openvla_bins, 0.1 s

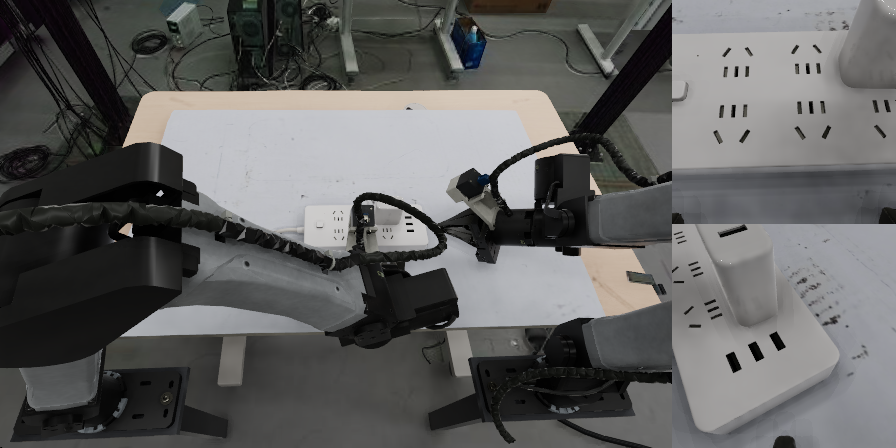R 189 6 627, -75 0 66, 44 -74 50, 0. L 33 62 590, -4 -29 96, 100 -1 4, 91. Camera 559, 2 -54 -84

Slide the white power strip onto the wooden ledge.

126 129 132 127 129 127 35 129 127 132 128 128 128 251
